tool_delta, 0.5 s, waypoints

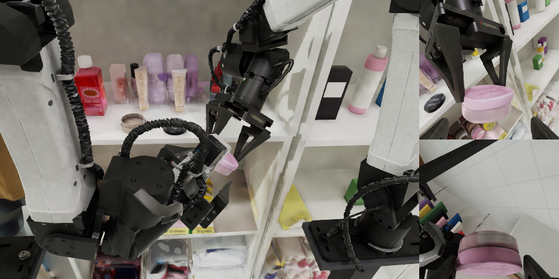R 42 337 420, -42 72 -54, 80 58 14, 66. L 14 337 364, 55 14 83, 75 37 -55, 79. Camera 421, 3 60 80, 100 -5 0

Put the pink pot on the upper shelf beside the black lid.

R500500500500500500497 L484497536500500500501
